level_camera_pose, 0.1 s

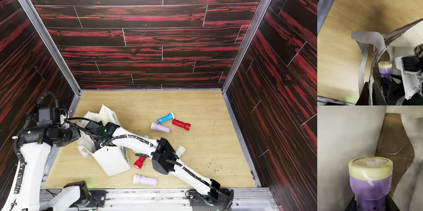R -294 780 346, -36 92 16, 84 24 49, 35. L -388 652 347, 2 88 48, 90 -23 37, 4. Camera 886, -1 78 63, 100 1 0
R426695337464592516584524549035 L403663337502588548590477537004

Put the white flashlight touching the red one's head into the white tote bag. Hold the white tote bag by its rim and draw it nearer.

R428697337467593515585522549000 L403663337502588548590477537000
